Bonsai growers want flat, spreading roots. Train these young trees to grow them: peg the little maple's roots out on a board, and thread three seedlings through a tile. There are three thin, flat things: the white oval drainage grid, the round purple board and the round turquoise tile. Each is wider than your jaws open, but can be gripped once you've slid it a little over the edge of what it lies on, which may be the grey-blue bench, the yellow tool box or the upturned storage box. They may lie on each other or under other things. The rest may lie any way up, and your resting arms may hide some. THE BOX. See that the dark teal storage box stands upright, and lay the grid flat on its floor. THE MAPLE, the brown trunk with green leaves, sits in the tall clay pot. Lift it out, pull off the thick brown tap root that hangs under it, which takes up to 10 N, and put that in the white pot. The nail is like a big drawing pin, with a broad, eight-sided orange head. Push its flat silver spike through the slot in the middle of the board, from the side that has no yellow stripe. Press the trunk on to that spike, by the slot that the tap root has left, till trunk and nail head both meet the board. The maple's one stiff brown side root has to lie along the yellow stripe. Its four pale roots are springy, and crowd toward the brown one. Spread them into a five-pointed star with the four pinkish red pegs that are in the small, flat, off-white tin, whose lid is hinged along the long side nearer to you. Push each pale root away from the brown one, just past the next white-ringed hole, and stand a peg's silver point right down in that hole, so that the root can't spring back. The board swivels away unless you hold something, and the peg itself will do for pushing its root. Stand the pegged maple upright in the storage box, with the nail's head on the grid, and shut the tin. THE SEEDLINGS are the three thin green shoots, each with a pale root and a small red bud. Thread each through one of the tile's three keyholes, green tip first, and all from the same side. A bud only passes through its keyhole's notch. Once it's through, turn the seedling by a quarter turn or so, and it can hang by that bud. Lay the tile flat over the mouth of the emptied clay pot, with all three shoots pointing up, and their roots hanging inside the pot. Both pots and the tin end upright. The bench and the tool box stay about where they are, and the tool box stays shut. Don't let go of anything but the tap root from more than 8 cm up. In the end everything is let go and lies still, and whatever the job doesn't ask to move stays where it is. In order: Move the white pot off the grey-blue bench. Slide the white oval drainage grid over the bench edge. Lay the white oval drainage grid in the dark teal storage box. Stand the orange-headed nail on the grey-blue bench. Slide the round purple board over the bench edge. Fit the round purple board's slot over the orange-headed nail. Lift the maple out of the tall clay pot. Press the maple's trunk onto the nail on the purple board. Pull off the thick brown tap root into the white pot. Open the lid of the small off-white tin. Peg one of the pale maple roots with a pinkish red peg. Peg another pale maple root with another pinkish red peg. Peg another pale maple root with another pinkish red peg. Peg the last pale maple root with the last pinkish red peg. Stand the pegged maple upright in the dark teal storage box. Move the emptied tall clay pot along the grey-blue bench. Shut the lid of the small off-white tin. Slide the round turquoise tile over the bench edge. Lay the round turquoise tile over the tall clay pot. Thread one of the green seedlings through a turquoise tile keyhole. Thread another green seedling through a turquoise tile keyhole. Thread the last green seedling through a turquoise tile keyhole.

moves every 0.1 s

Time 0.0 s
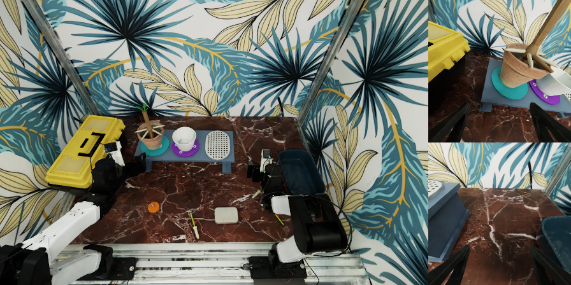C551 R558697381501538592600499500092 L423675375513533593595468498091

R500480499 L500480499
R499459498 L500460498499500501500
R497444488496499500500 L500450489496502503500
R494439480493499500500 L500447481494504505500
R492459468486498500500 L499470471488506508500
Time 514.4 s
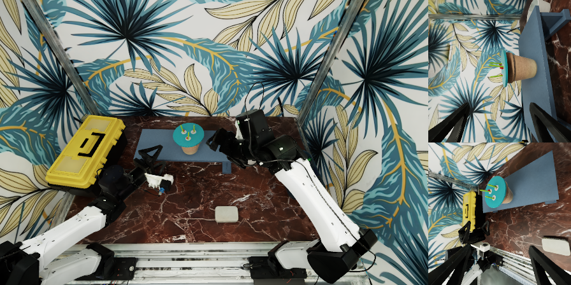C551 R507637354446568549574566491090 L458657364559505580497600496090

R500502501
R500502501
R499502501
R499502501
R499502501
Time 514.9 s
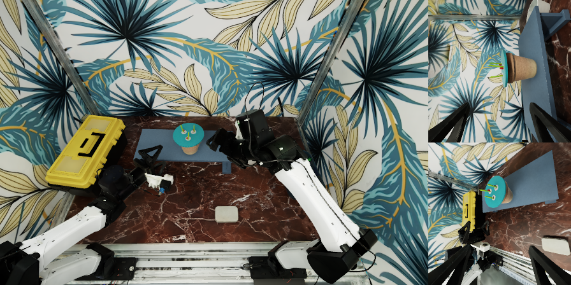C551 R507637354446568549574566491090 L458657364559505580497600496090

R499502501
R499502501
R499502501
R499502501
R499502501
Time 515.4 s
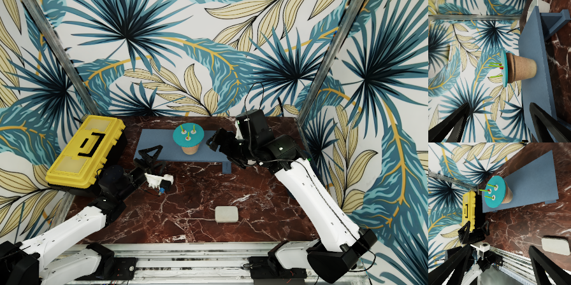C551 R507637354446568549574566490090 L458657364559505580497600496090

hold
hold
hold
hold
hold
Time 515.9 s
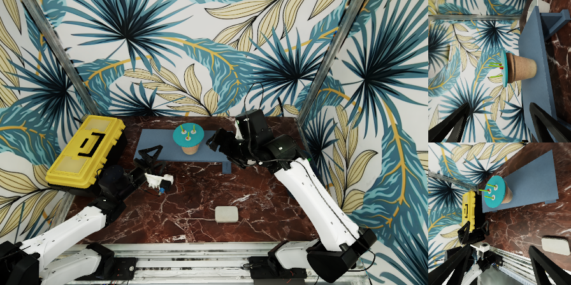C551 R507637354446568549575566490090 L458657364559505580497600496090

done
